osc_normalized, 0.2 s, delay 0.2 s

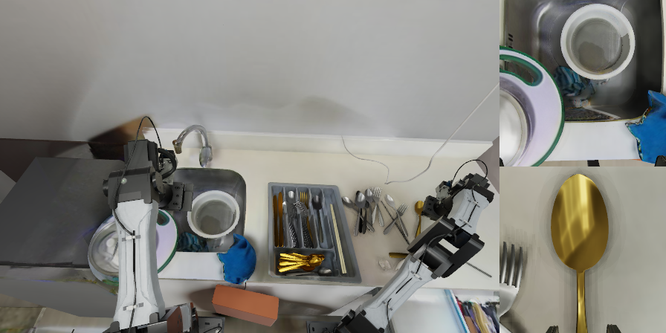R 387 -607 63, 24 -11 -96, -44 -90 0, 31. L 274 277 293, 43 -1 -90, 0 -100 1, 92. Camera -69 72 877, 63 0 -78, 3 -100 3

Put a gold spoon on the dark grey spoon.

[0.000, 0.000, 0.000, 0.000, 0.000, 0.000, 0.35, 0.000, 0.000, 0.000, 0.000, 0.000, 0.000, -1.00]
